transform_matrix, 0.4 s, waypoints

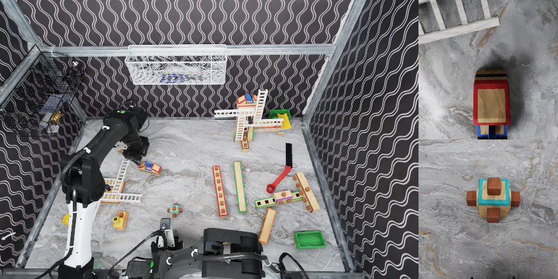R 153 40 47, 83 3 -56, 3 -100 0, 28. L 445 193 89, 0 -1 -100, 96 -26 0, 45. Camera -101 -108 914, 62 1 -79, 1 -100 -1
right matrix: 0.563 0.032 0.826 0.153 0.015 -0.999 0.029 0.040 0.827 -0.004 -0.563 0.047; gripper: 0.028
left matrix: 0.265 0.964 -0.002 0.445 0.964 -0.265 -0.008 0.193 -0.009 0.000 -1.000 0.089; gripper: 0.045

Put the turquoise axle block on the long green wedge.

right matrix: 0.503 0.024 0.864 0.170 0.016 -1.000 0.019 0.040 0.864 0.005 -0.503 0.043; gripper: 0.027
left matrix: 0.265 0.964 -0.003 0.445 0.964 -0.265 -0.008 0.193 -0.009 -0.001 -1.000 0.089; gripper: 0.046
